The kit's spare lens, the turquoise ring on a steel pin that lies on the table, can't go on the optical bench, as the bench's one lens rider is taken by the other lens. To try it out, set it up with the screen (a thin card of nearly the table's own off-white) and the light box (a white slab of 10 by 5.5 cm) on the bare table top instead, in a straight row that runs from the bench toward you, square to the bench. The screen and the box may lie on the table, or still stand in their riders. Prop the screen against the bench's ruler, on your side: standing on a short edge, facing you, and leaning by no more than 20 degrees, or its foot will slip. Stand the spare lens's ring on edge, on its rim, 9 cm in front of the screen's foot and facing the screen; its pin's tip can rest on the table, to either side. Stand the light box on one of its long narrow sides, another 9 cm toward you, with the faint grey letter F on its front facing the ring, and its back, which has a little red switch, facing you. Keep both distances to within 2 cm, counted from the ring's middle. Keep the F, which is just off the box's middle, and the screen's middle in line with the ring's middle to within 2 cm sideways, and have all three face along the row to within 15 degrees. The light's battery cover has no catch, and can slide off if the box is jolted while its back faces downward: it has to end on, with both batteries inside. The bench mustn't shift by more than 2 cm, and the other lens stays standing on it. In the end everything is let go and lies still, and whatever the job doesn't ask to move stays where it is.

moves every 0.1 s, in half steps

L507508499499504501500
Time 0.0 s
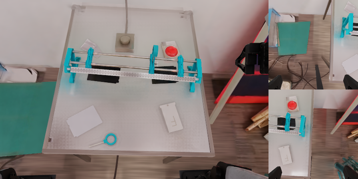C564 R585601319497587549600502502094 L406603314495590544600503503094

L517516497496508501500
L535538494493516504500
L551550490490524507500
L543542489493522507500
L543538489496524507500
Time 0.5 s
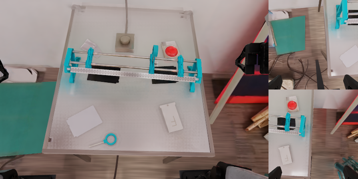C564 R585601319497587549600502502094 L414612313500593537599504491094

L545542492496526507500
L551548490493528507500
L557552490491530508500
L555554491491530508500
L552552491493528510500
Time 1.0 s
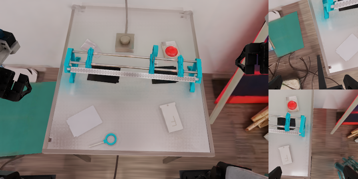C564 R585601319497587549600502502094 L426624310503596529595506471094

L552552491493528510500
L554556492491530508500
L552556494490528507500
L552562494489528508500
L555564494489530508500
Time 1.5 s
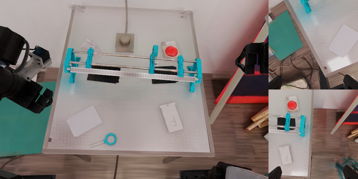C564 R585601319497587549600502502094 L438635308503598521587508451094

L554562492489530508500
L554564492489530508500
L554564492487530510500
L552564491486530508500
L554564490486530508500
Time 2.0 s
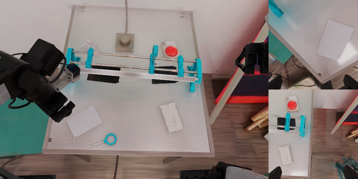C564 R585601319497587549600502502094 L450648306502599512575507434094

L554564490486530508500
L551562487487530507500
L534544489491520506500
L526536489491518506500
L524532490491516506500
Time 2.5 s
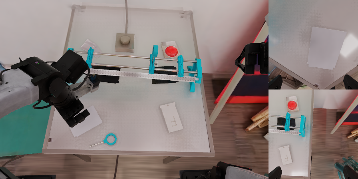C564 R585601319497587549600502502094 L459657305500600506564505423094

L523534489489516505500
L523530489490516504500
L518522493494514503500
L516516493494512503500
L511510495494508503500
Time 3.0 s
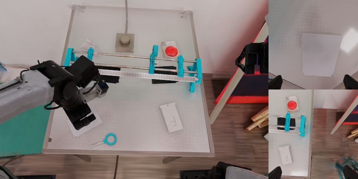C564 R585601319497587549600502502094 L463663304498600503557504418094

L510510493494508503500
L511510495494508503500
L514510495493508501500
L513510496493508501500
L510504496496506501500
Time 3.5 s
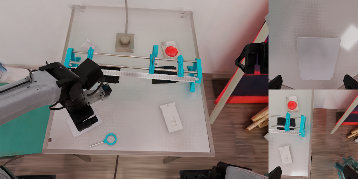C564 R585601319497587549600502502094 L464665304496600501554503416094

L507500496497504500500
L507498496
L503498497
L501498496
L501498496
L501498496
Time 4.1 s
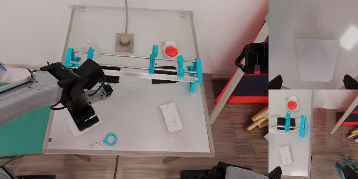C564 R585601319497587549600502502094 L465665304497600502554503416094

L500498494
L499500493
L497500491
L499500496
hold
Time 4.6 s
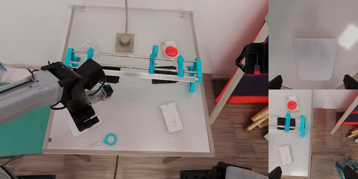C564 R585601319497587549600502502094 L465665303496600500553502415094

hold
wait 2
L504514499
L510528499
L511542497500502500500
L509548497
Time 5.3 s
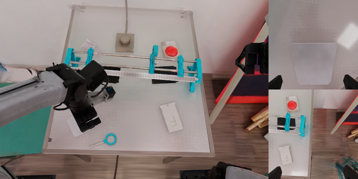C564 R585601319497587549600502502094 L466668303496600500552502414094

L501546496
L501538499
L503532500
L503524500
L499524499
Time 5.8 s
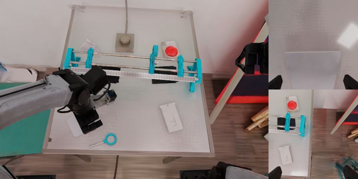C564 R585601319497587549600502502094 L467673303496600500551502414094

L497524497
L496528496
L496528496
L496524496
L496516496
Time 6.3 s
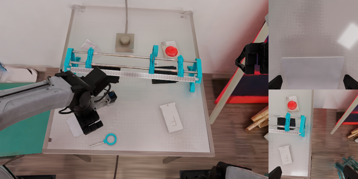C564 R585601319497587549600502502094 L467676303496600500551502414094

L496514496
L496514496
L496514496
L496514496
L496514496
L496514496
L496514496500496500474
L494514494500496500474
L494512494500498500485
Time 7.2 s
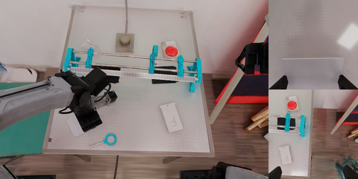C564 R585601319497587549600502502094 L468676304497600501551502414077

L493512493499498501492
L492512491499498501492
L492512491499496501492
L492504491
L492496491
L493476493
L493454493
L493446493
L499442499
L500454500
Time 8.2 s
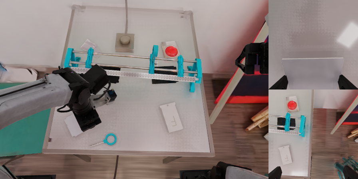C564 R585601319497587549600502502094 L467671303495600499551501414077

L499468499
L497478497
L500478500
L501478501504498496490
L503478503504498496490
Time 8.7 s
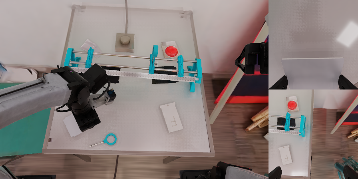C564 R585601319497587549600502502094 L466670302495600498551501414077

L503482503504498496490
L501488504
L500496503
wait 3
L506498503503498497490
L511496506507496496490
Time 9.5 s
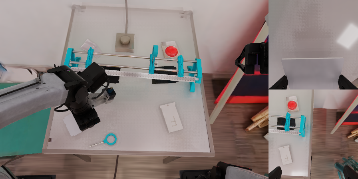C564 R585601319497587549600502502094 L467668303497600500552502415077

L522492515516490490490
L534490523524484485490
L543490530533480482490
L545494532539476479490
L547496538541472479490
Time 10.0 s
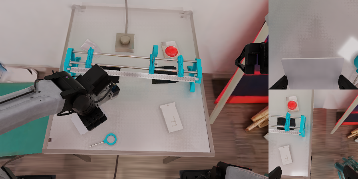C564 R585601319497587549600502502094 L474665305506599514560508420077

L549492545544470477490
L551488553546468475490
L551486553547468474490
L551484556548466475490
L551482556550466474490
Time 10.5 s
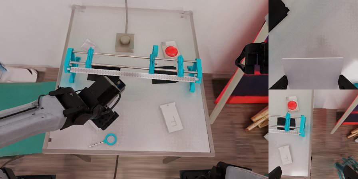C564 R585601319497587549600502502094 L484663310515591538572516433077

L553478557551466473490
L550478557551464473490
L549478559551464473490
L547482557551464473490
L543488556550464474490
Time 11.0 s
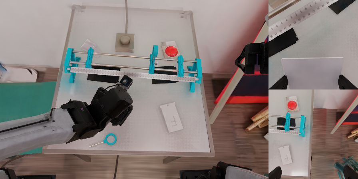C564 R585601319497587549600502502094 L495658317520574564584520450077

L542488554550464474490
L542484554549462472490
L542480554550462471490
L542476552551462470490
L546464553553462468490
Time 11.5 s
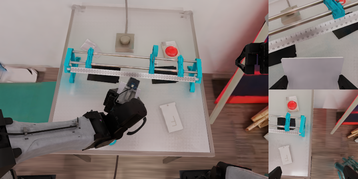C564 R585601319497587549600502502094 L504659323516554582593519469077

L549456553556462466490
L546456550553464465490
L526464539541470474490
L518472536536474477490
L512480536531476481490
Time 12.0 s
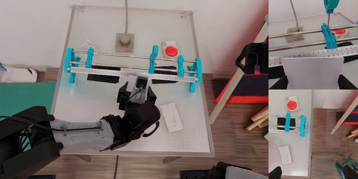C564 R585601319497587549600502502094 L513654330510532594599509486077

L512490530527480485490
L505504526521484490490
L497506523517486495490
L495508521513488496490
L497512520511490497490
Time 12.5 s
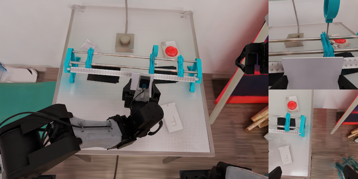C564 R585601319497587549600502502094 L516654333507523597600504492077

L494512517510492499490
L491518520508492500490
L488520520506492500490
L487518518504492501490
L488516514504492501490
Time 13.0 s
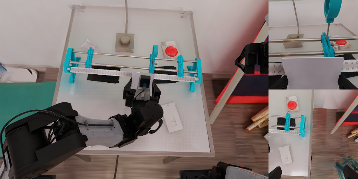C564 R585601319497587549600502502094 L516655335506521597600504493077

L490514510504494501490
L491514508504494501490
L490516510504494501490
L490516510504494501490
L490512507503494503490
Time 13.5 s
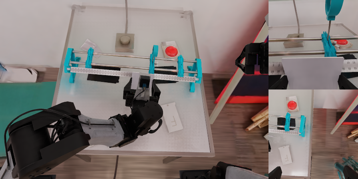C564 R585601319497587549600502502094 L516657336505521598600504494077

L491504506
L494496503
L499496501
hold
hold
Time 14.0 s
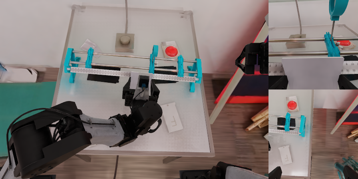C564 R585601319497587549600502502094 L515656336503519598600504496077

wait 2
L500508500
L500514500
L500514500500500500518
L500510500500500500518
L501504499500502500513
hold
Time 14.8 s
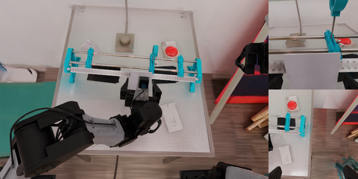C564 R585601319497587549600502502094 L515658337503519598600504496093

hold
hold
L500502492
L499502484
L496498465
L495494443
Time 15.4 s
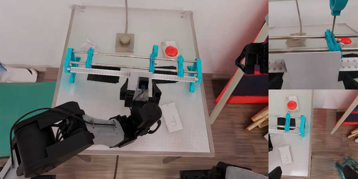C564 R585601319497587549600502502094 L514658336503519598600505496093

L488490425496502501500
L486478416493504498500
L470472420482508498494
L457480424472510502494
L449498424462516506489
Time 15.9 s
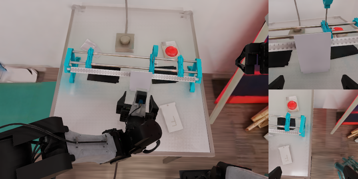C564 R585601319497587549600502502094 L511656321508528596599507489087

L446516421455522513493
L443532416449526516489
L443538410446528519493
L442540409446528519489
L439540406445528520493
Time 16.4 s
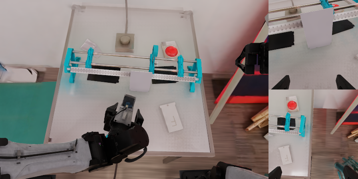C564 R585601319497587549600502502094 L502658308518553583596509473070

L438540404445528520500
L437538403445528520500
L438538404445526520500
L439536411450524520500
L445534423456520518500
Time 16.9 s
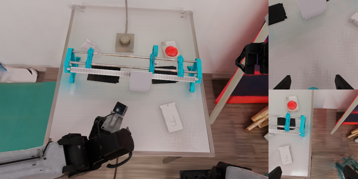C564 R585601319497587549600502502094 L494661294524575561589507456068

L449530430463516516500
L456524440469514514500
L460520450473512512500
L464516457477510511500
L464514463481508510500
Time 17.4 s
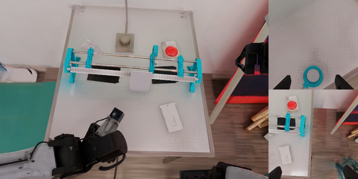C564 R585601319497587549600502502094 L490664286524585547586504449068

L467510468486506508500
L467510471486506508500
L469508471486506508500
L468508473486506508500
L472506477490506507500
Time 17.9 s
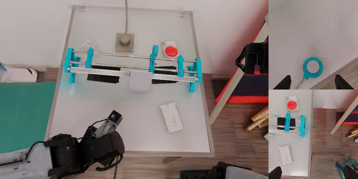C564 R585601319497587549600502502094 L488665283524588541584503446068

L475504483491504506500
L478504485493502504500
L478506485496502504500
L479504487496502504500
L479502487
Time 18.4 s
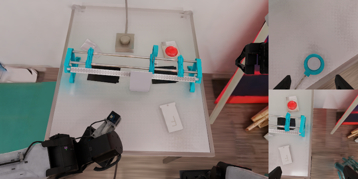C564 R585601319497587549600502502094 L487665282523589539583503445068

L485500490
L490502493
L493504496
L497504497
hold
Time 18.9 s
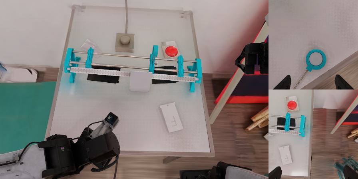C564 R585601319497587549600502502094 L485665281522590538583503444068

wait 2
L511506506
L518514510501502499500
L522524515
L524528519
L522526520
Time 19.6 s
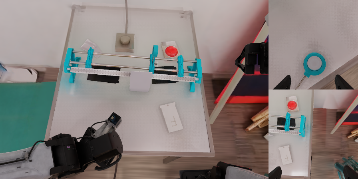C564 R585601319497587549600502502094 L487668282522590538582504444068

L521522519500502497500
L518520516
L514516512
L513514510
L513516510
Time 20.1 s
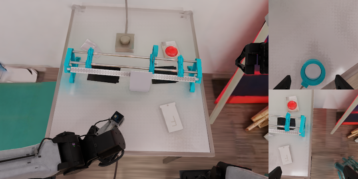C564 R585601319497587549600502502094 L489671284523590537582503443068

L510522513
L508520511
L506514509
L507508507
L506508506
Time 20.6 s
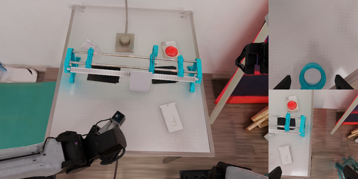C564 R585601319497587549600502502094 L489672285523590537582503442068

L504508504
L503508506
L501508504
L500504503
L501502501
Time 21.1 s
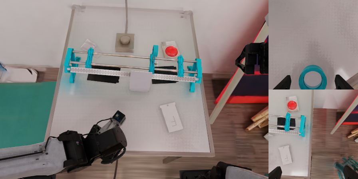C564 R585601319497587549600502502094 L490673285523590537582503443068

hold
hold
hold
hold
L500500500500500500461
L500500500500500500461
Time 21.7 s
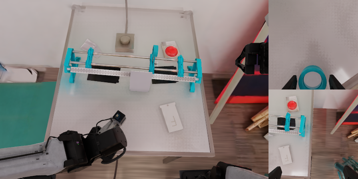C564 R585601319497587549600502502094 L490674285523590537582503443044

L500500500500500500479
L500500500500500500492
L500500500500500500492
L500500500500500500492
R496504499500496503487 L500492500
R489508497500492503487 L500484500
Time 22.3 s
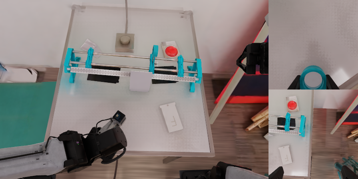C564 R584602319497587548600502502085 L490674285523590537582503443038

R473520492500480508479 L506464503506502500490
R459528489501470513486 L510446504510502499490
R444532488504458518480 L524434513523506498490
R435530488507452521486 L538426522534510495490
R429530488510448524480 L548432529544514496490
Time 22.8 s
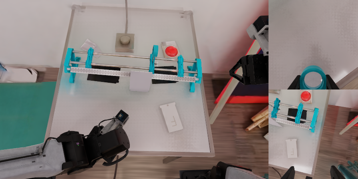C564 R577610316480589542597512520052 L492668286524587543580508440038

R428530489510446524486 L555436536551514495490
R427530487511444526493 L562436543555514494490
R425528489511444526500 L567438546560514492490
R425528486512444527500 L570438546560516492490
R424526485512444527500 L571436545561516491490
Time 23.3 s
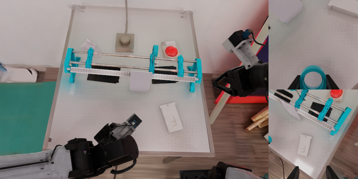C564 R566619314457584533585525547042 L501662292530572563572526435038

R420528483512442527500 L570434544560516490490
R420530483511442528500 L569434542560516490490
R422532483508444528500 L566436539561514491490
R424534482507444530500 L564440535561514491490
R424534482507444530500 L565438532561516491490
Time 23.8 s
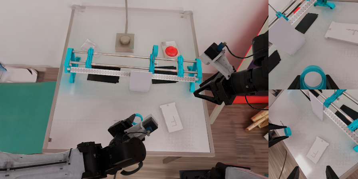C564 R553628311437576516561535571042 L513657299540549578564546438038

R425532480507446530500 L560434531557516490490
R445518484505460526500 L546438522544510488490
R452512485507466524500 L545436521543510487490
R456508484505470523500 L542440520540510486490
R455512482501470521500 L541446519538510488490
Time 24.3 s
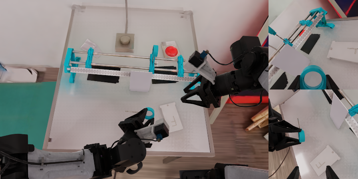C564 R544634310427569502538538584042 L522652303549528583558561445038

R464510482498478518500 L535448519534508489490
R472504485498484516500 L534446515530508488490
R478498485500488514500 L532448510526508486490
R480496486498490513500 L532448510521508485490
R482498487497492511500 L532450508520508483490
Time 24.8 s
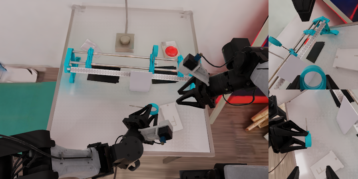C564 R541635309425566497530538588042 L525649305552517584555569453038

R483498486496494510500 L531452509519508485490
R486496486496494510500 L530454508519508485490
R486496486494496508500 L524458505514506486490
R489496486493496510500 L521462502510504487490
R489496486493498510500 L517464500506504486490
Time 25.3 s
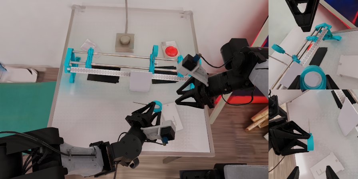C564 R541636309424565496527538588042 L527647307554510583554572456038

R490496487493498507500 L516468499504502487490
R493496487494498506500 L516472499504502487490
R496496493 L514472500503502489490
R499498496 L511476500502502490490
L507486499502502493490
